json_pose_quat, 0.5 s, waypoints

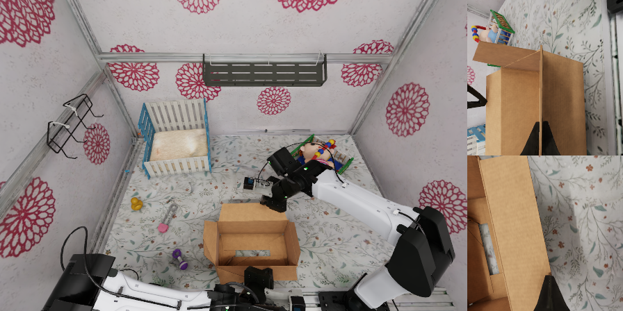R 280 -42 145, 12 43 -90, 98 -18 5, 0. L 66 -38 138, 61 -50 -61, -70 1 -71, 3. Camera -57 52 803, 64 1 -77, -1 -100 -1
{"right": {"position": [0.280, -0.042, 0.145], "rotation": [0.129, -0.744, -0.628, -0.189], "gripper": 0.000}, "left": {"position": [0.066, -0.038, 0.138], "rotation": [0.096, -0.557, 0.704, -0.430], "gripper": 0.003}}

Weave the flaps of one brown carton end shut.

{"right": {"position": [0.275, -0.047, 0.128], "rotation": [0.142, -0.747, -0.628, -0.162]}, "left": {"position": [0.071, -0.038, 0.132], "rotation": [0.131, -0.546, 0.693, -0.453], "gripper": 0.000}}
